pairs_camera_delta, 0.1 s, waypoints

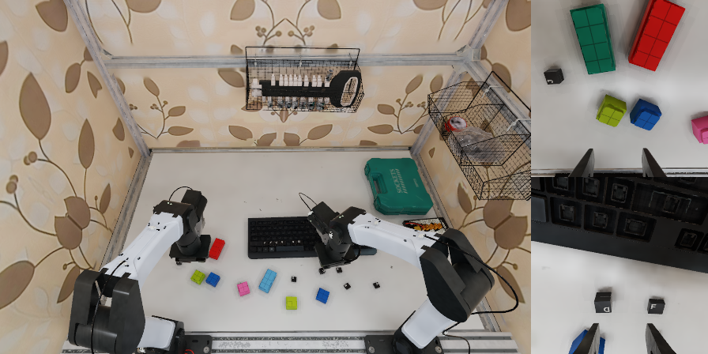R 196 264 880, 0 62 78, 98 -17 14, 36. L -201 240 839, 1 64 77, 100 0 -1, 36. Camera 905, -1 -63 -78

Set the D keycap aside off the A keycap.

R: position x=-12 y=+6 z=-1 rotation rx=-0.7 ry=+0.3 rz=-0.3 grip=+1 | L: position x=-1 y=+0 z=+1 rotation rx=-0.2 ry=-0.3 rz=+0.0 grip=-1
